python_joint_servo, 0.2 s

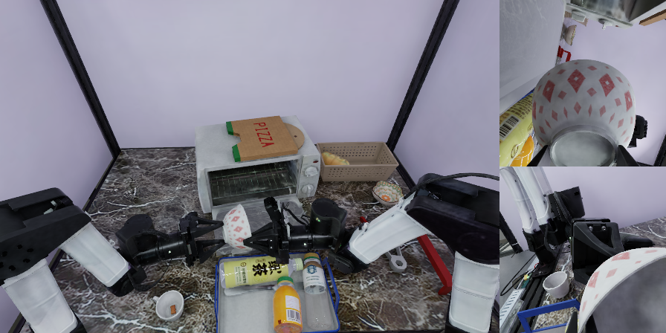R joints 55 110 40 66 -38 15, 195 27 141, -1 100 -5, 95 0 -31, 4. L joints -39 100 16 81 34 -106, 227 98 127, 30 -95 -4, 31 6 95, 52. Camera -159 22 684, 75 0 -66, -2 -100 -2
right.servo_j([0.954, 1.927, 0.706, 1.148, -0.669, 0.260])
right.gripper.move(0.004)
left.servo_j([-0.678, 1.742, 0.281, 1.410, 0.592, -1.841])
left.gripper.move(0.052)

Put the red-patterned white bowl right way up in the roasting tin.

right.servo_j([0.950, 1.919, 0.701, 1.131, -0.672, 0.250])
right.gripper.move(0.000)
left.servo_j([-0.676, 1.743, 0.284, 1.410, 0.593, -1.841])
left.gripper.move(0.075)
